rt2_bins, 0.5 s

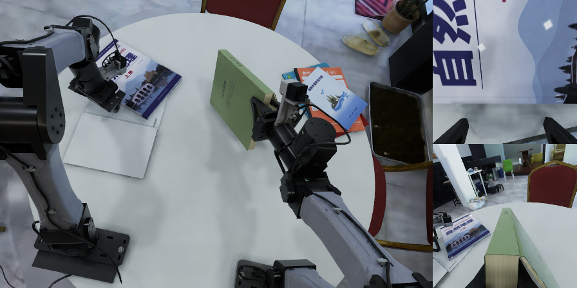R 367 -86 205, 83 53 -19, 50 -85 -19, 22. L 367 321 23, 7 -3 -100, -32 -95 1, 85. Camera -6 21 717, 42 -5 -90, 19 -97 15

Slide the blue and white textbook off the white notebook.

0 126 131 148 111 116 135 225 128 128 128 128 128 128 16
